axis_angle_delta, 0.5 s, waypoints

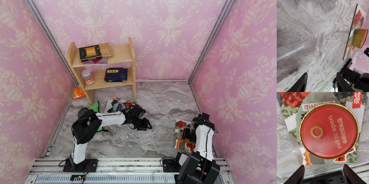R 139 -384 77, 6 -1 -100, -37 -93 -2, 63. L 228 -123 47, -13 -70 -71, -11 -70 71, 52. Camera -123 -57 885, 64 0 -77, 0 -100 0

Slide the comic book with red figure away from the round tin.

right position: -1.3 0.6 -0.4; rotation: 0.29 0.65 0.71 0.5; gripper: 6.3
left position: 0.2 0.7 -0.2; rotation: 0.58 0.35 0.74 1.7; gripper: 5.3
